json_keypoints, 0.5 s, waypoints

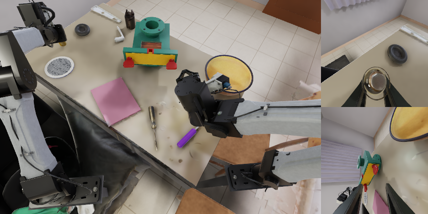R 312 -89 153, 94 -1 -34, -33 -33 -88, 51. L 649 442 74, 79 16 -59, 20 -98 0, 32. Camera -26 46 605, 46 -7 -89, -8 -100 4
{"right": {"points": [199.4, -87.1, 193.7, 323.7, -77.0, 184.1, 300.8, -100.6, 121.6]}, "left": {"points": [554.5, 422.5, 144.5, 654.7, 416.7, 73.9, 644.3, 467.4, 73.9]}}

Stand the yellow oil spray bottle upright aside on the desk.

{"right": {"points": [199.5, -87.0, 193.6, 323.8, -77.0, 183.8, 300.8, -100.5, 121.5]}, "left": {"points": [568.2, 419.3, 133.1, 668.3, 417.1, 63.9, 660.6, 457.9, 63.9]}}
